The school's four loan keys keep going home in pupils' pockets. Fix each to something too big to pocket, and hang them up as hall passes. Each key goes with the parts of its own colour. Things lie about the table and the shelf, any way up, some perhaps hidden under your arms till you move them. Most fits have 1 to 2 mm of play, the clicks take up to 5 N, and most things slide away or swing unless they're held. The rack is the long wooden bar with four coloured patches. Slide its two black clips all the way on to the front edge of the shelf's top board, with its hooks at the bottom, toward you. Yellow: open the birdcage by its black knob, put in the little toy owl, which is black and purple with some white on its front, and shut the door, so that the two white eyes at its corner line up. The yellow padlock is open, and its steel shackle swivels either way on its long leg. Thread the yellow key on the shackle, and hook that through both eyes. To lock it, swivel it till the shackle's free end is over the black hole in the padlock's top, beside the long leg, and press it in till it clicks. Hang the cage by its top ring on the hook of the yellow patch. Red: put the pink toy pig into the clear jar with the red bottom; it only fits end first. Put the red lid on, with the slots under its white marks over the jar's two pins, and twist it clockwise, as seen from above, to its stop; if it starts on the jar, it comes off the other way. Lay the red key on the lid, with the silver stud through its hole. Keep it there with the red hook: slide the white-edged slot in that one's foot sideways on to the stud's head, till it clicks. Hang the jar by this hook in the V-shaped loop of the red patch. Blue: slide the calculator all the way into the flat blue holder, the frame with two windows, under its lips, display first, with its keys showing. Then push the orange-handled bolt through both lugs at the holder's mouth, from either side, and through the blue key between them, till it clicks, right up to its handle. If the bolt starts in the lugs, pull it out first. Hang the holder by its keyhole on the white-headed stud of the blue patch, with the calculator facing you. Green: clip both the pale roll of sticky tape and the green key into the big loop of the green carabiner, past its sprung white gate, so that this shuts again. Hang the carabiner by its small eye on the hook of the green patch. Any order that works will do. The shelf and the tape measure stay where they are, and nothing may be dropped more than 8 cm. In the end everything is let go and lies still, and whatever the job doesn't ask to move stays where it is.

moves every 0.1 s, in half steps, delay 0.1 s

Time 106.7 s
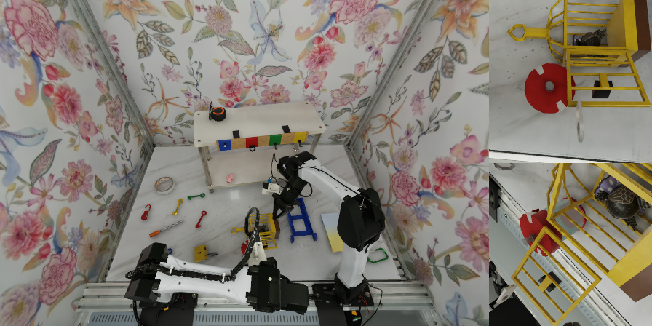C551 R525684333454576454571563533000 L510677295501578562599491510000

R499508519473530518500 L540512498518498509500
R503512521473530518500 L538516501516500508500
R501510517477526516500 L528512504515500510500
R504512519478528514500 L518522512516500513500
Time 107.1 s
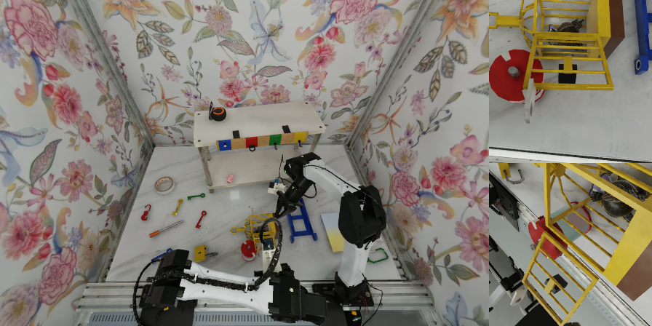C551 R528686335445569452572568515000 L519681292500577564599491511000

R502512518478526514500 L509526518516500513500
R505514518478526514500 L506530523516500513500
R505512518481524514500 L498528525514500512500
R503510517484520513500 L490524527513500513500
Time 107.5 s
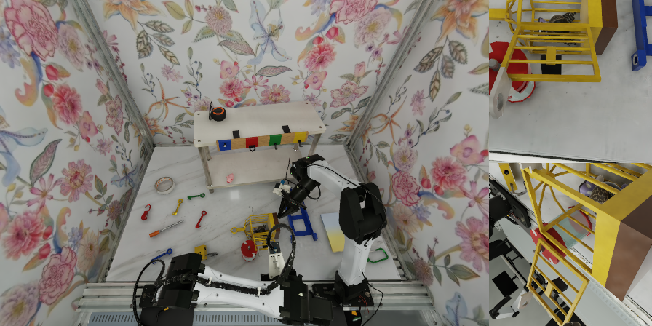C551 R531689337439563453572570500000 L523686292499575566599492510000

R498506513487518513500 L480520530512500515500
R497504512488516514500 L477518531512500518500
R498506511489514512500 L477518528512502518500
R498504513489514512500 L477518528512502518500
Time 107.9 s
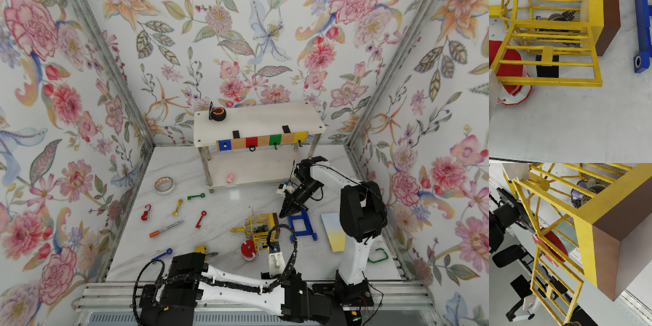C551 R532690338435560453571570491000 L523688294499575566599492512000

R498506513489514512500 L475518527512502518500
R498504511491512511500 L479512524512502518500
R494502508493510510500 L480506523513502516500
R493500507495508511500 L481504518512502515500
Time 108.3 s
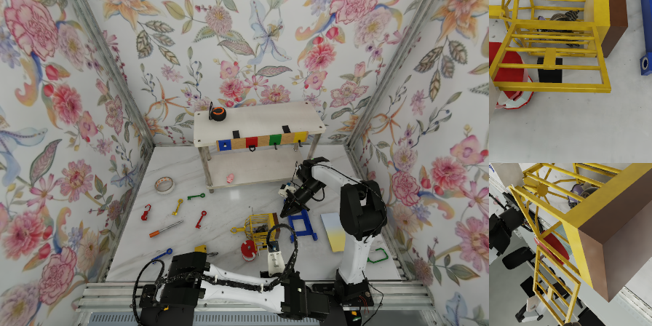C551 R534691339433558454570570486000 L522691295498575566599493512000

R493498507495508511500 L481504518512502515500
R493498507496506509500 L478504519511502517500
R493498507498506511500 L478502519511502517500
R494500506497506508500 L480502516511502517500
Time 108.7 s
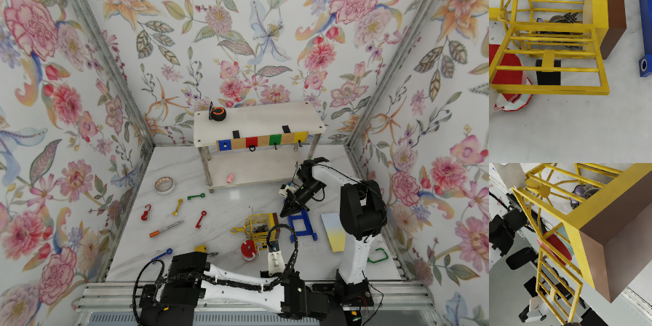C551 R533691339431556454568571484000 L522691296497574567599493511000

R495500504498504506500 L483502511507502514500
R498500503 L487502506505502511500
R499500502 L492500502
L496498499
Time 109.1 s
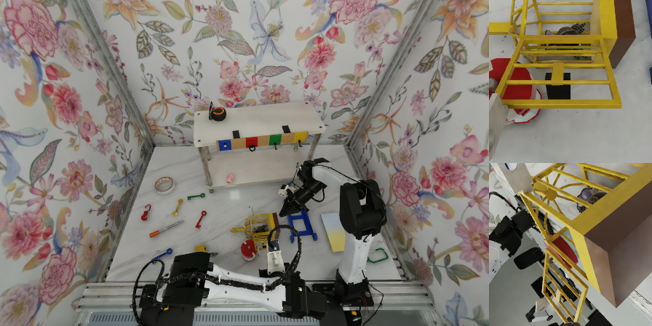C551 R533691340428553455566573482000 L520691298494571570599499510000

hold
hold
hold
hold
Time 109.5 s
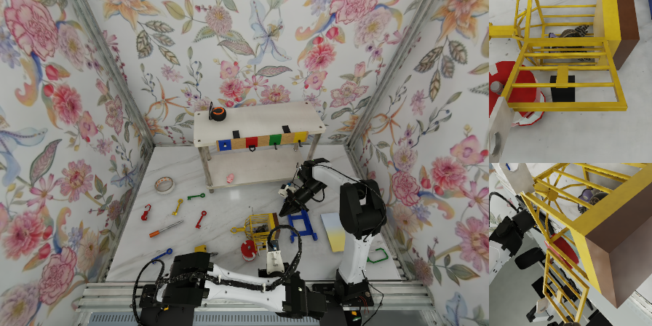C551 R533691340428553455566573481000 L519691298493571570599500510000

R487512498504498501500 L506504509
R473524497506500502500 L509510518499502494500
R473530494 L507514529
R474528492504498501500 L505516532501500496500
R484522499 L506508530
